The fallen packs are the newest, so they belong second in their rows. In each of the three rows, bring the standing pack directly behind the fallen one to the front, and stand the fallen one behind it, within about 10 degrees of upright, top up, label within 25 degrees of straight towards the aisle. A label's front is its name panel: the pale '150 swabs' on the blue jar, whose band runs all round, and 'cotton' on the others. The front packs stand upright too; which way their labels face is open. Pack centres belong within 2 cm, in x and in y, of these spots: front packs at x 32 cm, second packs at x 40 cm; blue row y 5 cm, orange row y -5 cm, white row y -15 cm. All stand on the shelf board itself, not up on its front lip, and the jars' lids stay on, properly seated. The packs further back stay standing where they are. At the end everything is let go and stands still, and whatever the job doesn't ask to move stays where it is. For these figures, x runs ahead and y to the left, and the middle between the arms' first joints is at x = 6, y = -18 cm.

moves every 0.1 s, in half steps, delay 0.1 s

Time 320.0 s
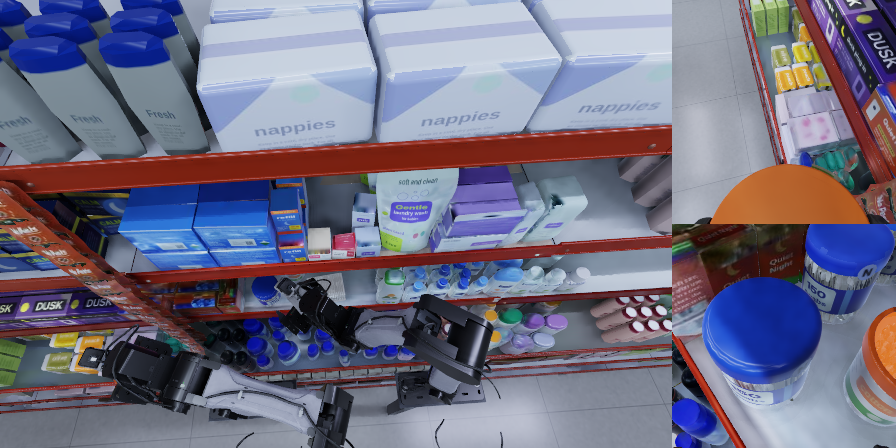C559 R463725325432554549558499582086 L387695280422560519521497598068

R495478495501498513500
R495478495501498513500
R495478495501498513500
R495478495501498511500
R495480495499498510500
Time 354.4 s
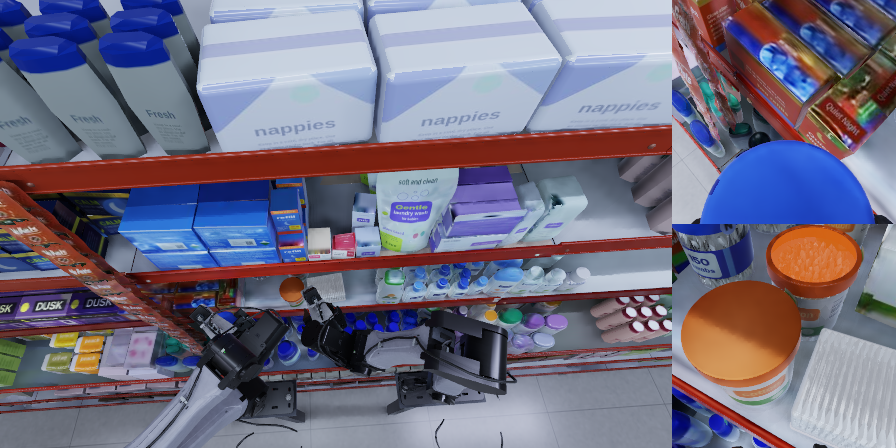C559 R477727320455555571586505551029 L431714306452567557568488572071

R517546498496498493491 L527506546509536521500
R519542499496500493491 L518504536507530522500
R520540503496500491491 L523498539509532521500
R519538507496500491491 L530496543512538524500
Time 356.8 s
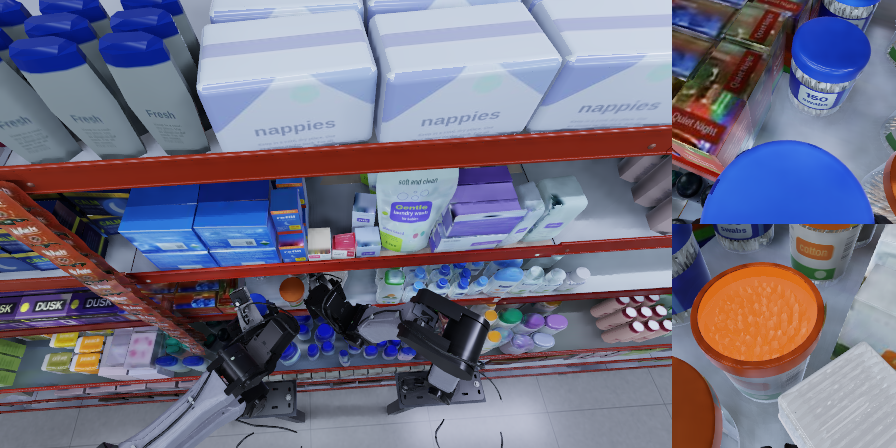C559 R478728337453555569583501556010 L444719318473558577592492538071

R557512478496472474524 L481498495501496511500
R559520480496474474520 L481498495501496511500
R552526476494474474529 L481498495501494511500
R548528475494474476520 L481498495501496511500
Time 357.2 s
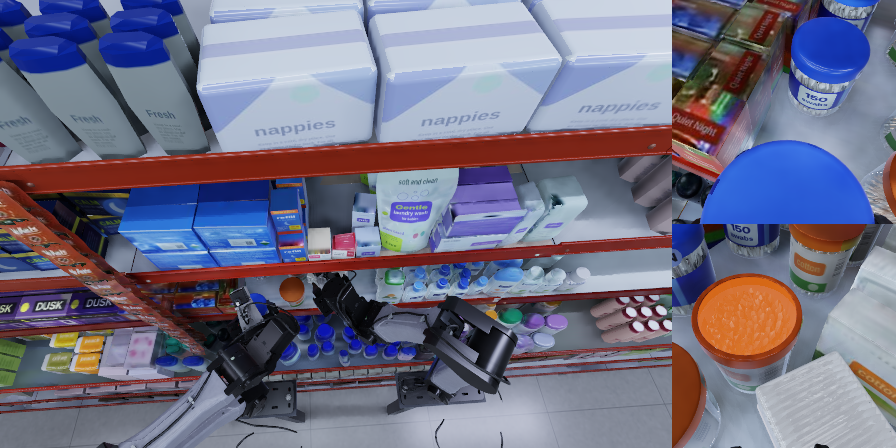C559 R483725338450556566578495563038 L444719318473558577592492538071

R546528475493474478530 L481498495501496511500
R546530473493474480520 L481498495501494511500
R537530470492478482510 L481498495501494511500
R532530471492482483520 L481498495501494511500
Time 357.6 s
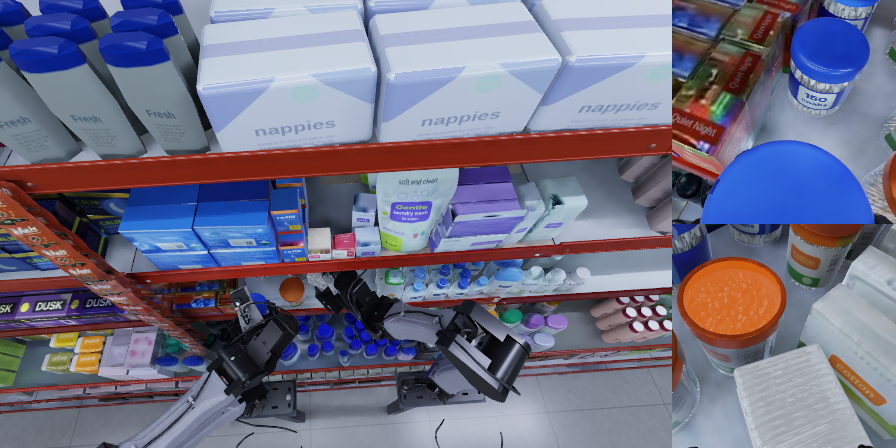C559 R488725340447558562571489570072 L444719318473558577592492538071

R530530473491488485520 L479498495501494511500
R535528476491492487510 L479498495501494511500
R537526478490492489500 L481498495501494511500
R535526478490494489500 L481498495501494511500
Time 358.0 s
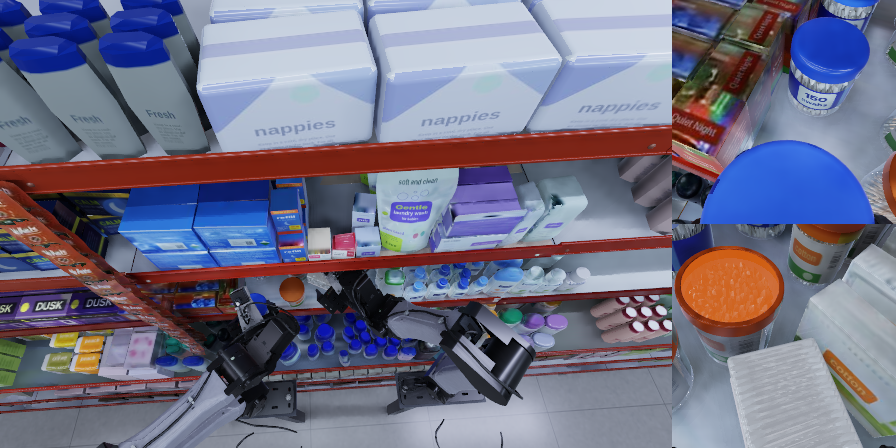C559 R490725340447559561568486572092 L444719318473558577592492538071

R529528474490494489500 L481498495501494511500
R522530471490494491500 L479498495501494511500
R520530470490494491500 L479498495501494511500
R522528472489496493500 L481498495501494511500
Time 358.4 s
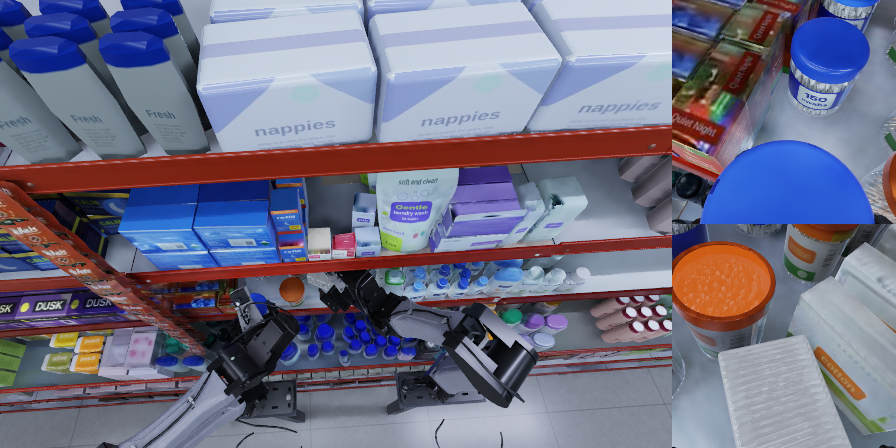C559 R491725340447559561567485573092 L444719318473558577592492538071

R522526472489496493500 L481498495501494511500
R522526472489498493500 L481498495501494511500
R520524472489498493500 L479498495501494511500
R519524474489498493500 L479498495501494511500
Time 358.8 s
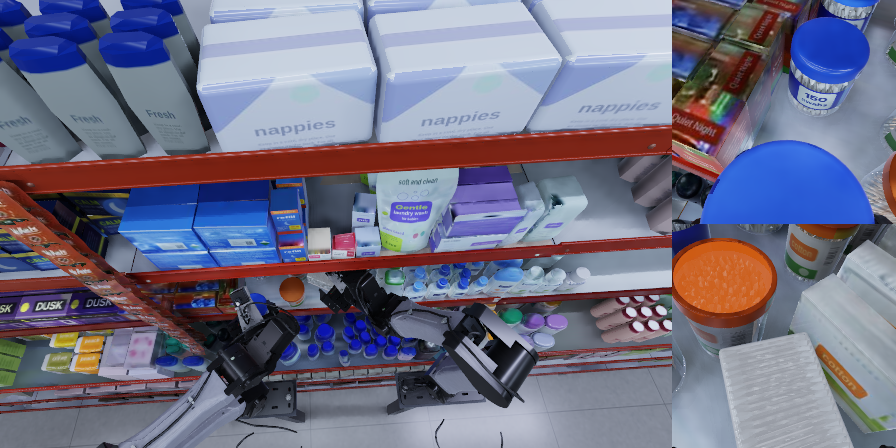C559 R492725340447559560566485573092 L444719318473558577592492538071

R519524474489498493500 L479498495501494511500
R519524474489498493500 L481498495501494511500
R519524474489498493500 L481498495501494511500
R519524474489498493500 L481498493501496511500
R517524475491498494500 L481500493501496511500
R513520483493498496500 L481500493501496511500
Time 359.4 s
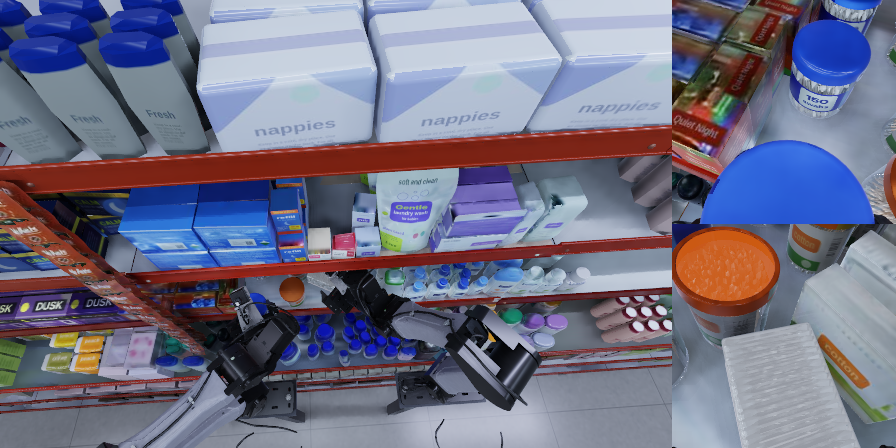C559 R493727338447562559566486574092 L444718318472557577592493539071

R507512489 L481500493499494510500
R503506495 L483498494500496508500
R503502497 L483498494500496508500
R503502497 L483500494500496508500
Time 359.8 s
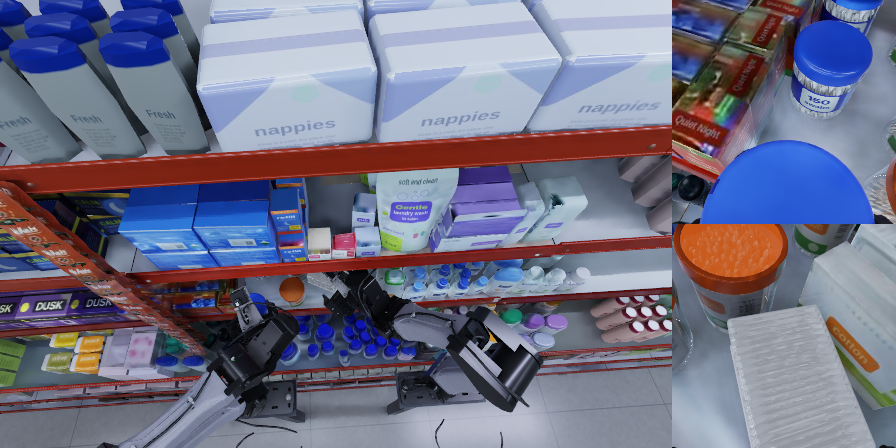C559 R494728337447563557565486575092 L444719318472557577592493539071

R502502499 L483498494500496508500
R502502499 L485500494500496508500
R502504499 L485500494500496508500
R502504499 L485498494500496508500
R502504499 L483498494500496508500
R502504499 L483498494500496508500
R502504499 L483498494500496508500
R511520505492498483500 L500498516506502501500
R518534511486494467500 L515496539512508495500
R513540520485492463500 L516498552516508494500
R503536528486492465500 L519496554517510492500
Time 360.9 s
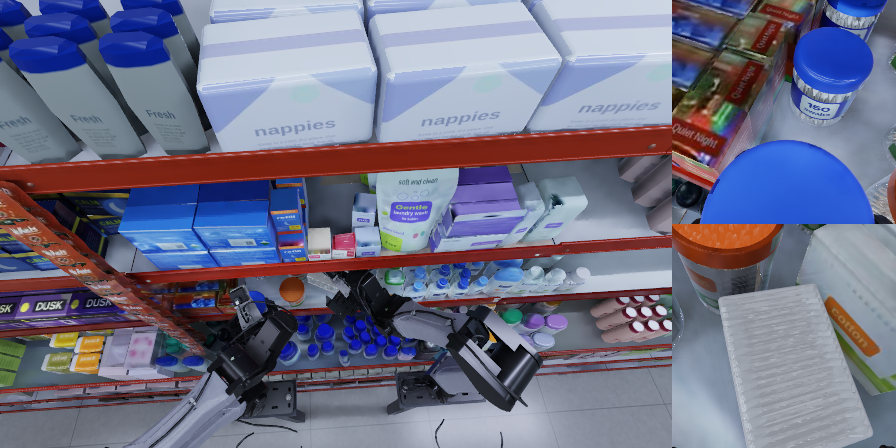C559 R496731339453570554563484576092 L443719321471554579592491539071

R496536522488494474500 L514492557516510494500
R493534521490496481500 L510492558516508494500
R488530522493498486500 L504498557511506497500
R483528525495498488500 L505504553509506496500
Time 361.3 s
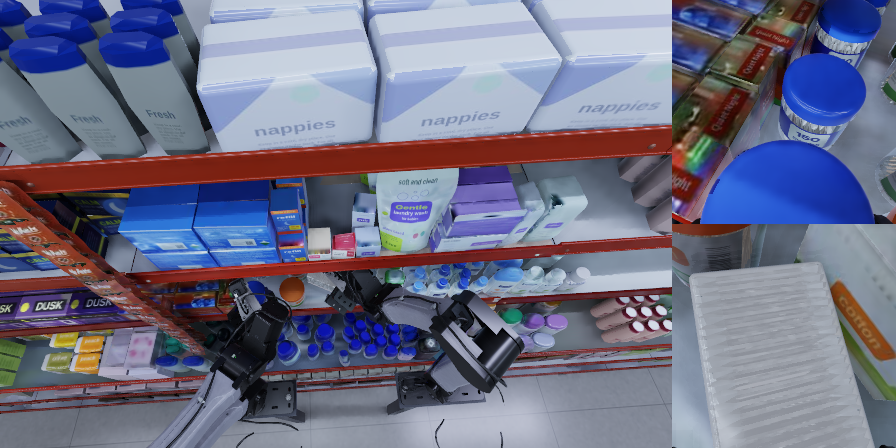C559 R495736341460578548560482578092 L442720328471550582591488540071

R486516521498500493500 L505510545507506496500
R490506516 L507518537507506496500
R495500511 L508522527507506496500
R495500513 L509522521505506495500
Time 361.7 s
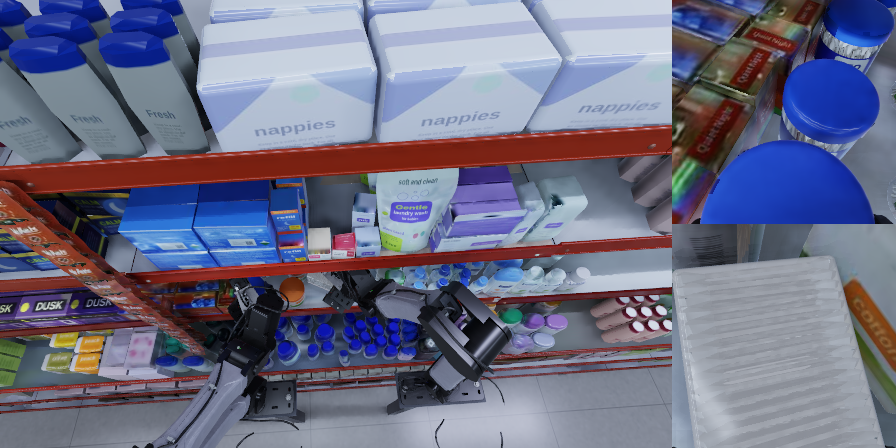C559 R494738342461579547559482579092 L441725332470550581591489540071

R492496500497504505500 L507524512503504497500
R488494489490508514500 L506526508500504498500
R487490478487510519500 L507518506
R488488468486512523500 L506506508
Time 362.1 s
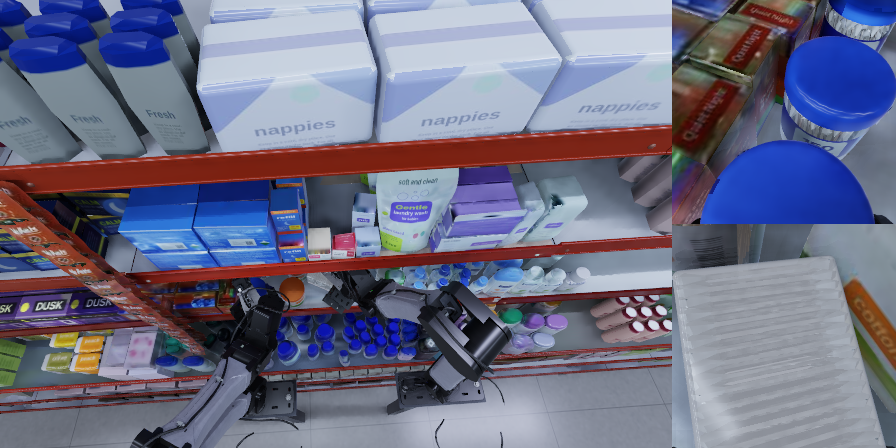C559 R494738341460579546561486578092 L441729333470551581591490540071

R491488463486510521500 L507502506503504497514
R493488463489510520500 L507500506501504496510
R488490474492506515500 L505502503500504498505
R486492482495504511500 L506506501
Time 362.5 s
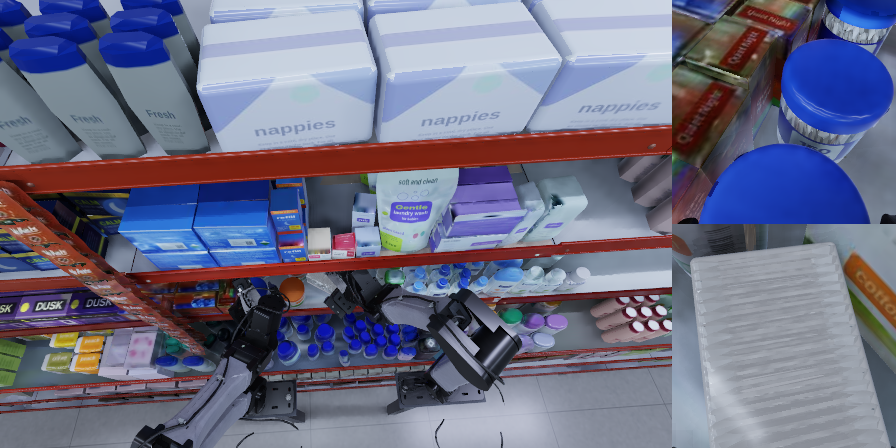C559 R495737337456578544566494575092 L441729333471550582591489540081

R484494490498502508500 L506506501
R485496492499500506500 L504506501
R485494492 L501502490492502500500
R487494495 L499498479487500503500
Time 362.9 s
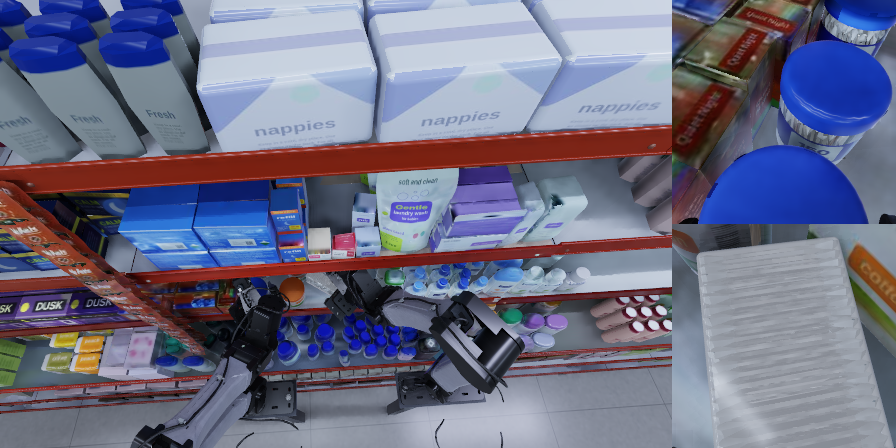C559 R495737337456578544567496574092 L441729333471550582591489540081

R487494493 L501488473487500503500
R487494495 L502466478491500502500
R487494495 L509446488500500498500
R487494495 L512440495503500495500
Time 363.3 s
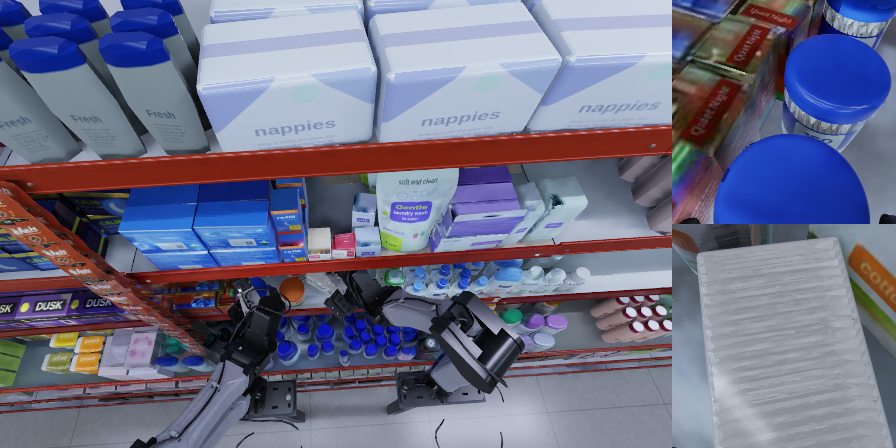C559 R495737337456578544567496574092 L441725331471552581592491539081

R487494495 L508458494
R487494495 L501478494
R487494495 L512500478491512504500
R489494495 L527508466483526508500
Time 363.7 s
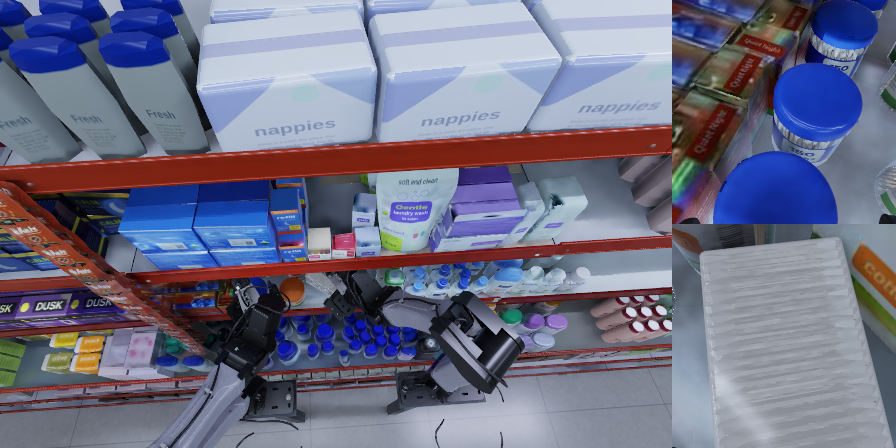C559 R494737336455578543567497575092 L442720330473551581592490537081

R494494500 L542510457481540510500
R495494503 L547516454474548512500
R495494503 L551518455475554510500
R495494503 L557514457476556506500
